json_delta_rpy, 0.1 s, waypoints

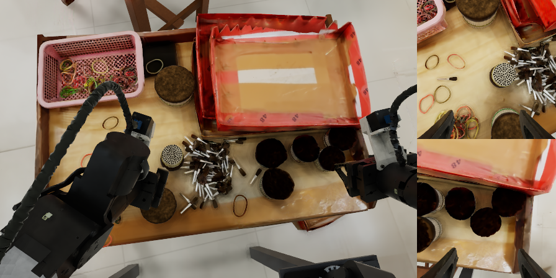R 223 -326 115, 45 6 -89, 12 -99 0, 71. L 267 82 110, 46 -23 -86, -43 -90 1, 77. Camera 151 4 655, 27 -9 -96, -13 -99 6

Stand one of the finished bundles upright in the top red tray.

{"right": {"position": {"x": 0.5, "y": 2.8, "z": -7.0}, "rotation": {"roll": 0.6, "pitch": -1.7, "yaw": 1.4}}, "left": {"position": {"x": 5.9, "y": -12.5, "z": -5.9}, "rotation": {"roll": -0.6, "pitch": -1.4, "yaw": 1.0}, "grip": 0.79}}
